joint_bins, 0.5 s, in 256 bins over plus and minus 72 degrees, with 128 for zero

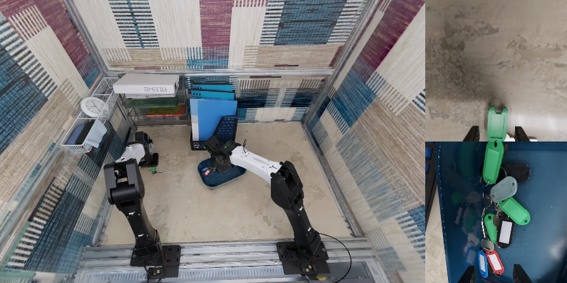R joints 45 128 111 -55 13 106, 388 24 87, 37 5 -93, -82 -44 -35, 36. L joints 12 116 83 -43 1 8, 427 392 39, 25 4 -97, 7 -100 -3, 34. Camera -96 68 892, 62 -1 -78, -3 -100 -1

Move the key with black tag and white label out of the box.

125 142 135 126 122 129 96 128 112 125 129 128 128 96
